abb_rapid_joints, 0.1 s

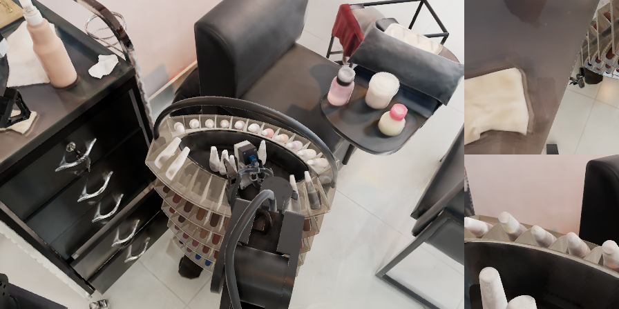R joints 5 118 39 67 -39 -6, 440 -85 779, 70 69 -15, 70 -71 -1, 29. L joints 13 78 99 -85 5 11, 278 281 996, 45 1 -89, 2 -100 0, 92. Camera 6 -242 1522, 51 19 -84, 35 -94 0
T_ROB_R: MoveAbsJ [4.8,117.6,39.1,66.7,-38.8,-6.4], vmax, fine, tool0;
T_ROB_R: g_MoveTo 28.7;
T_ROB_L: MoveAbsJ [12.9,78.4,98.9,-84.5,5.5,10.9], vmax, fine, tool0;
T_ROB_L: g_MoveTo 91.8;

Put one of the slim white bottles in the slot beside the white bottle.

T_ROB_R: MoveAbsJ [4.8,117.7,39.1,66.8,-38.7,-6.3], vmax, fine, tool0;
T_ROB_R: g_MoveTo 29.0;
